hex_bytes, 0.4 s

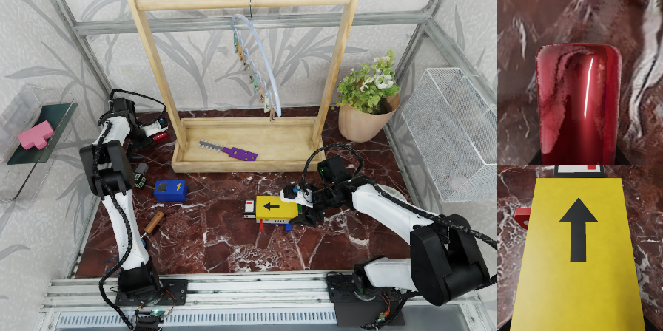R 113 775 358, -70 71 5, 4 -3 100, 73. L -428 842 705, 5 90 43, 47 36 -81, 43. Camera 867, -2 83 56, 100 3 0

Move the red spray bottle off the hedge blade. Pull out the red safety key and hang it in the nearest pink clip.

8058097F980B80A7F6A9780D7EF7F1808806810FFF
